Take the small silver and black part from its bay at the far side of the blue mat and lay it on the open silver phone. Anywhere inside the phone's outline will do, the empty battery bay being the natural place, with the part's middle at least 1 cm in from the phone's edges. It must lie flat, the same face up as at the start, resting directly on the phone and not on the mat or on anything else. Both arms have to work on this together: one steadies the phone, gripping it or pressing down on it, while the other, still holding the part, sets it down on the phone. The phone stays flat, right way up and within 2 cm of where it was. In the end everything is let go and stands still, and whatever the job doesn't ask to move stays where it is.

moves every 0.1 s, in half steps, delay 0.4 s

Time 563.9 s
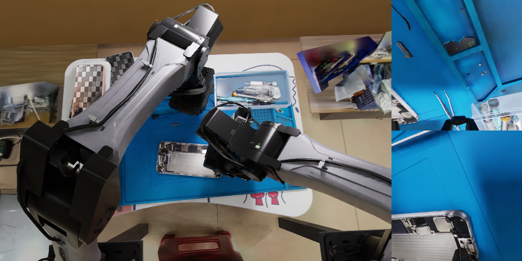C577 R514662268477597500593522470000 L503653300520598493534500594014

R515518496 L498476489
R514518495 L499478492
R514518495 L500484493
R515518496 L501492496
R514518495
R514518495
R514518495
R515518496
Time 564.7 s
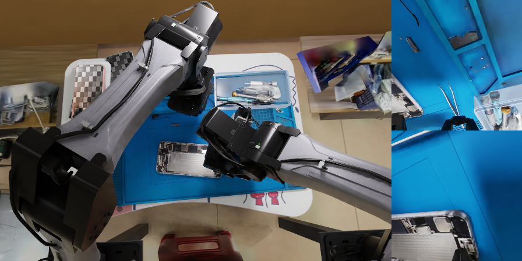C577 R514662268477597500593522470000 L503650299520598493534500594014

R515518496 L498500489
R515520496 L495498481
R516522495 L487496460
R516522495 L483494452
R516522495 L480498440
R516522495 L483502440506498495500
R516522495 L488504456508498493500
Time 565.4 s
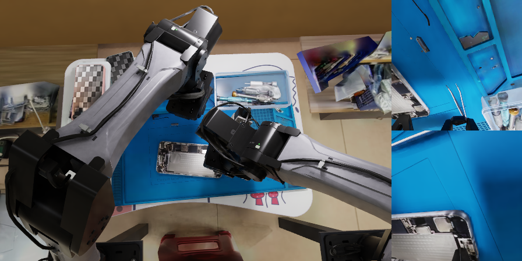C577 R514662268477597500593523471000 L501650295519598490535503594014

R516522495 L490514460509496494500
R516522495 L490524457509494494500
R516522495496498495500 L496522469508494496500
R516522495496498495500 L499524479508494496500
R516522495 L501530488509494494500
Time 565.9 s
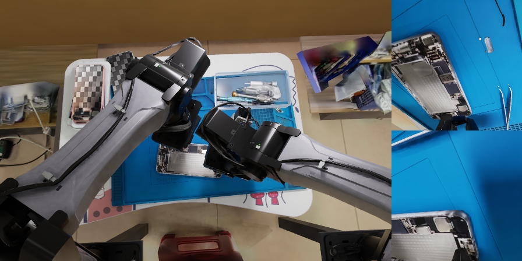C577 R514662268476597501593523471000 L495649280518598489537504593014

R516522495 L500530490506494495500
R516522495 L502530497506494495500
R516522495 L505530506509494494500
R516522495 L505526506509494494500
R516522495 L506524509506494495500
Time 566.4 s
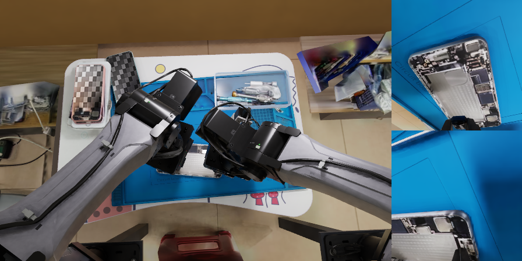C577 R514662268476597501593523471000 L492654269517598489538504593014

R516522495 L509520514508494493500
R516522495 L509522514506494495500
R516522495 L506524512505494496500
R516522495496500495500 L506522515505494496500
R516522495 L506524512505494496500
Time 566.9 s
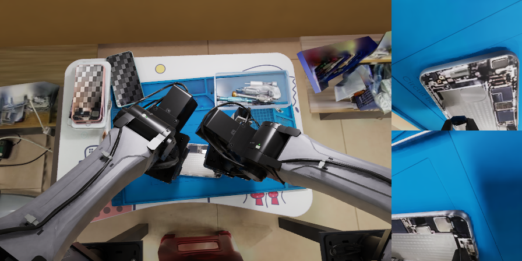C577 R514662268476597501593523471000 L490659267518598489537503593014

R516522495496500495500 L506526512505494496500
R516522495496500495500 L504526511504494498500
R516522495 L506520515504494498500
R516522495496500495500 L506520512504494498500
R516522495 L506520512504494498500
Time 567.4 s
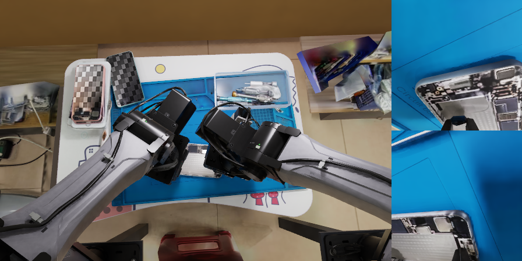C577 R514662268476597501593523471000 L490662266519598491537502593014

R516522495 L506520512502494497500
R516522495 L506520512
R516522495496500495500 L506520512
R516522495 L506520512
R516522495 L506520512
R516522495 L506520512
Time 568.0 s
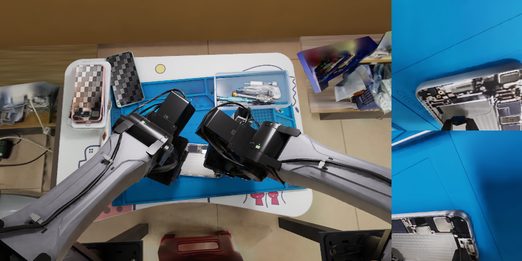C577 R514662268476597501593523471000 L490662266519598491537501593014

R516522495 L506520512
R516522495496500495500 L505520514
R516522495496500495500 L504520511
R516522495 L504520511
R516522495496500495500 L504510511503496500514
R516522495496500495500 L504500511503496500513
R516522495496500495500 L504500511501496498508
R516522495 L504500511
R516512495496500495500 L504494511
R516502495496500495500 L504488511
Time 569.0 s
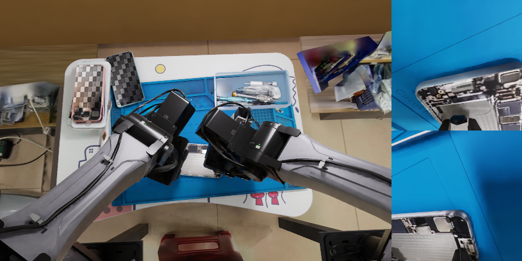C577 R514662268476597501593523471000 L490662266520598491537501593022

R518496496 L503474512
R518490496 L502458511
R522476497 L500434510
R528462496 L495418506
R535444497 L489414502
R538428496 L480418497
R534420495 L475434493
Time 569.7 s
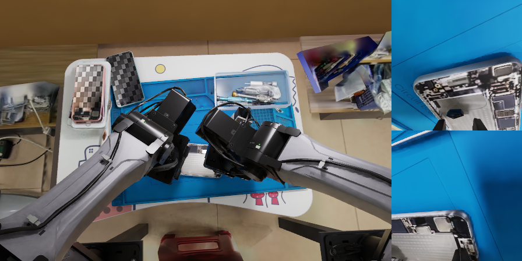C577 R514662268476597501593523471000 L491660267520598492536500593027

R532422494 L473444492
R529438495 L479458494
R526450492 L482468497
R522456494 L487474500
R518458493 L490478503
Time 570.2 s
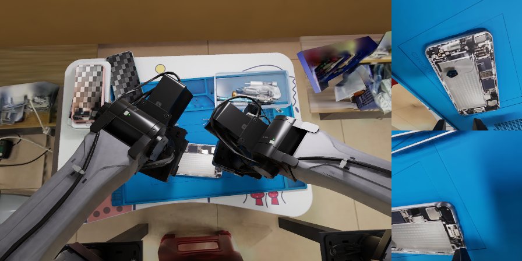C577 R519656268478598500593521470000 L490646268521598494535498594027

R514458495 L494480505
R510462497 L497482508
R507466498 L497482508
R505468496 L498484509
R504468498 L497484510
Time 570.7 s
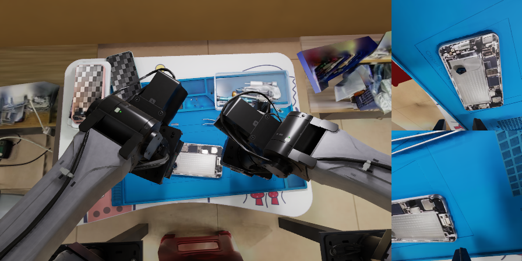C577 R522652268480598499593519470000 L488643266520598491535501593027

R504468498 L497484510
R504468498 L497484510
R502468497 L497484510
R502468497 L497484510
R502472497 L498486506
R502478497 L499492502
R502482497 L498496499
R502482497
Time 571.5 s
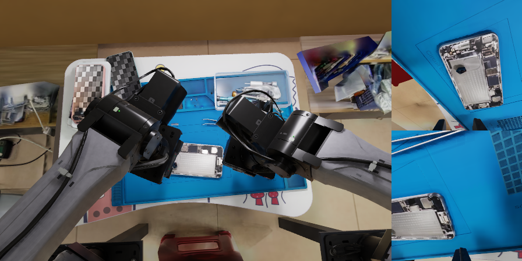C577 R523650268480598500594519470000 L487642267520598492535500594027

R502480497
R502480497
R502482497
R502480497
R502480497
R502480497
R501482496
R501482496
R500484497
R500486497
R500488497
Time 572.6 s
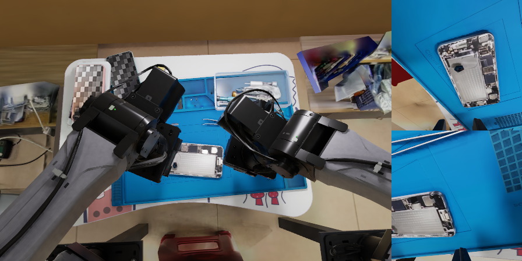C577 R523650268480598500594519470000 L487641267520598492535500594027

R500488497
R500488497
R500488497
R500488497
R498490499
R498492499
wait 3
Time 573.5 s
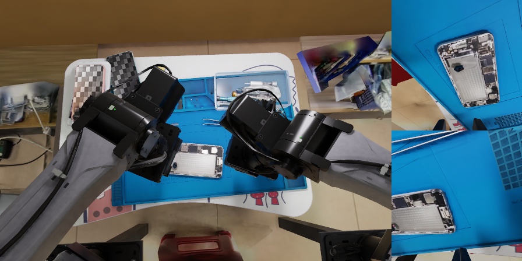C577 R524648268479598500593520471000 L487641267520598492535500594027

hold
hold
hold
hold
hold
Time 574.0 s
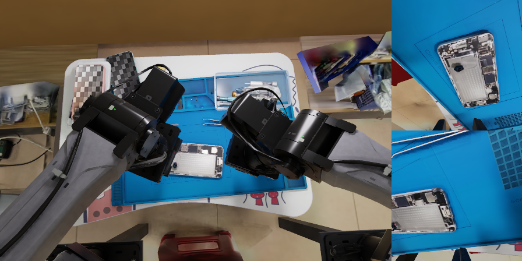C577 R524648268479598500593520471000 L487641267520598492535500594027

hold
hold
hold
hold
hold
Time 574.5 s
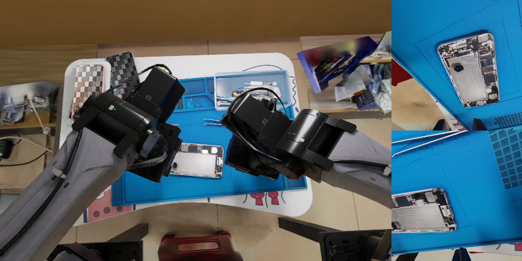C577 R524648268479598500593520471000 L487641267520598492535500594027

done
